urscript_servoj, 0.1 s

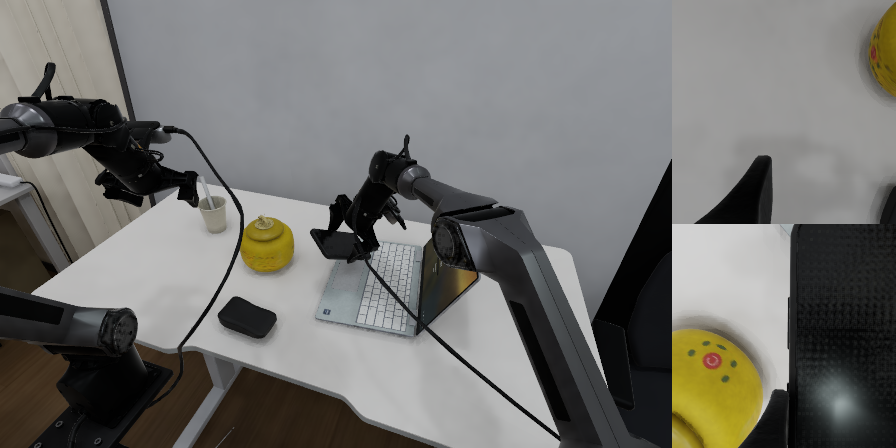R joints 37 146 -132 20 63 68, 419 90 119, 4 42 -91, -61 -71 -35, 80. L joints 15 59 -43 3 45 -3, 253 382 269, 50 15 -85, 29 -96 1, 99. Camera -189 -102 620, 77 27 -58, 33 -95 0
servoj([0.6426, 2.5535, -2.3047, 0.3469, 1.0994, 1.1857]) # right
rq_move(49) # right
servoj([0.2669, 1.0312, -0.7477, 0.0464, 0.7786, -0.0523]) # left
rq_move(2) # left

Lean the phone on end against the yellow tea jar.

servoj([0.6289, 2.5996, -2.3554, 0.5553, 1.0647, 1.3557]) # right
rq_move(67) # right
rq_move(0) # left
